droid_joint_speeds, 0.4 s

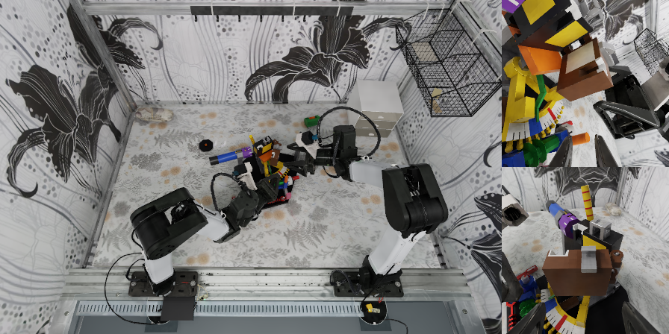R joints 11 105 53 17 -61 -31, 378 -84 143, 23 93 -27, 97 -24 0, 71. L joints -56 104 32 62 -19 -65, 300 -31 128, 80 -58 -16, -18 -49 85, 19. Camera -125 39 903, 52 1 -86, 0 -100 -1

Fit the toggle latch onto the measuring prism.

[0.00, 0.00, 0.00, 0.00, 0.00, 0.00, 0.23, 0.00, 0.00, 0.00, 0.00, 0.00, 0.00, 0.79]
